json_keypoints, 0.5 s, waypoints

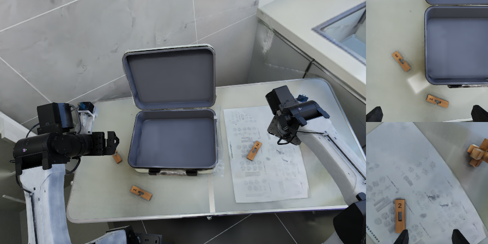R 383 -230 171, 32 -21 -92, -50 -86 3, 47. L 275 358 309, 48 1 -88, 3 -100 1, 95. Camera 18 -3 874, 50 17 -85, 9 -99 -14
{"right": {"points": [345.5, -204.5, 282.4, 400.2, -201.1, 170.5, 366.4, -258.9, 172.3]}, "left": {"points": [217.1, 357.1, 413.8, 276.7, 300.7, 309.1, 273.6, 415.2, 308.4]}}

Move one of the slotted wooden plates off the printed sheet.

{"right": {"points": [327.7, -114.2, 163.0, 387.9, -112.4, 54.2, 355.7, -169.5, 55.2]}}
